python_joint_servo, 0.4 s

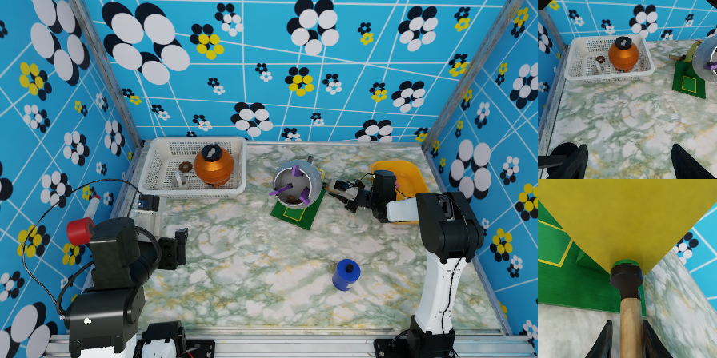R joints 4 122 62 27 -42 -56, 491 -160 42, 57 71 -41, 80 -37 48, 28. L joints 6 34 63 -63 11 4, 188 290 299, 83 -10 -55, -10 -99 3, 77. Camera -126 86 876, 62 -2 -78, -1 -100 2
right.servo_j([0.068, 2.134, 1.078, 0.468, -0.728, -0.979])
right.gripper.move(0.028)
left.servo_j([0.100, 0.590, 1.104, -1.102, 0.189, 0.076])
left.gripper.move(0.077)

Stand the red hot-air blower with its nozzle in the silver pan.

left.servo_j([1.372, 0.865, 1.402, -1.626, 0.872, 0.978])
left.gripper.move(0.084)
